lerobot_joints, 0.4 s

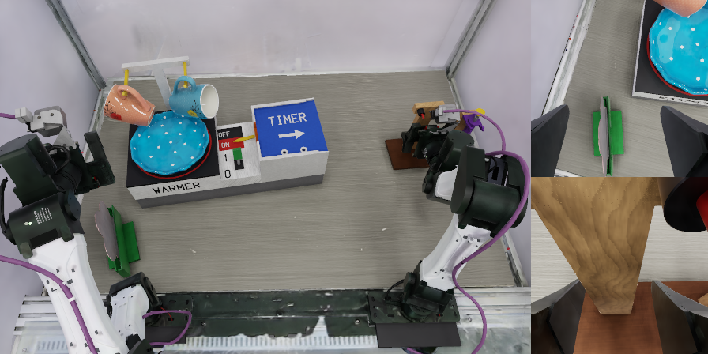R joints -19 106 36 57 -21 -4, 448 -392 76, 98 6 -21, 6 -100 -1, 61. L joints 25 46 68 -53 9 6, 216 387 304, 84 23 -50, 26 -97 -1, 87. Camera -193 7 938, 51 2 -86, -1 -100 -3
{"right_j1.pos": -18.8, "right_j2.pos": 105.5, "right_j3.pos": 35.5, "right_j4.pos": 56.5, "right_j5.pos": -21.1, "right_j6.pos": -4.5, "right_grip.pos": 70, "left_j1.pos": 25.2, "left_j2.pos": 45.7, "left_j3.pos": 68.3, "left_j4.pos": -53.5, "left_j5.pos": 8.6, "left_j6.pos": 6.4, "left_grip.pos": 99}

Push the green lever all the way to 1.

{"right_j1.pos": -18.7, "right_j2.pos": 105.3, "right_j3.pos": 35.6, "right_j4.pos": 56.2, "right_j5.pos": -21.0, "right_j6.pos": -4.1, "right_grip.pos": 0, "left_j1.pos": 25.2, "left_j2.pos": 45.7, "left_j3.pos": 68.3, "left_j4.pos": -53.5, "left_j5.pos": 8.6, "left_j6.pos": 6.4, "left_grip.pos": 100}
